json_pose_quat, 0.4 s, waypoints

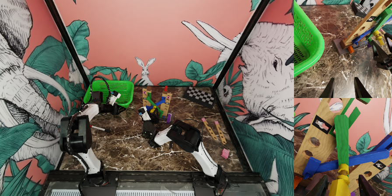R 390 7 132, 97 -26 2, -22 -78 59, 50. L 398 216 142, 38 -76 -53, -63 -63 45, 32. Camera -122 54 879, 64 0 -77, 1 -100 1
{"right": {"position": [0.390, 0.007, 0.132], "rotation": [0.310, 0.689, 0.128, 0.643], "gripper": 0.050}, "left": {"position": [0.398, 0.216, 0.142], "rotation": [0.357, 0.843, -0.237, 0.325], "gripper": 0.032}}

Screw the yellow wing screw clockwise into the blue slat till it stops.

{"right": {"position": [0.384, 0.008, 0.132], "rotation": [0.464, 0.632, 0.302, 0.542], "gripper": 0.044}, "left": {"position": [0.399, 0.216, 0.143], "rotation": [0.357, 0.842, -0.241, 0.325]}}
